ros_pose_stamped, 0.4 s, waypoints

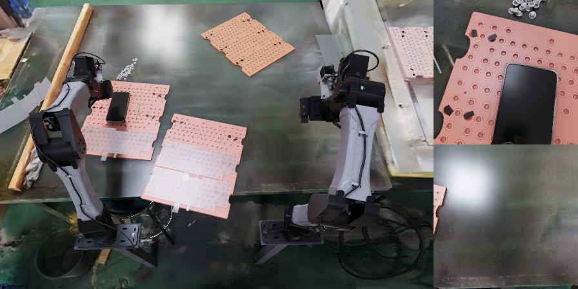R 273 -358 307, 47 -1 -88, -1 -100 0, 92. L 534 382 120, 60 9 -80, 14 -99 0, 11. Camera -194 -45 932, 51 -2 -86, -2 -100 1
right_pose: {position: {x: 0.2733, y: -0.3577, z: 0.3066}, orientation: {x: 0.971, y: -0.006, z: 0.240, w: 0.003}}
right_gripper: {position: 0.0920}
left_pose: {position: {x: 0.5344, y: 0.3816, z: 0.1197}, orientation: {x: -0.945, y: -0.065, z: -0.319, w: 0.024}}
left_gripper: {position: 0.0112}

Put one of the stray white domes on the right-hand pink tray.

right_pose: {position: {x: 0.2733, y: -0.3575, z: 0.3068}, orientation: {x: 0.971, y: -0.006, z: 0.240, w: 0.002}}
left_pose: {position: {x: 0.5036, y: 0.2241, z: 0.1379}, orientation: {x: -0.951, y: 0.085, z: -0.298, w: -0.017}}
left_gripper: {position: 0.0080}
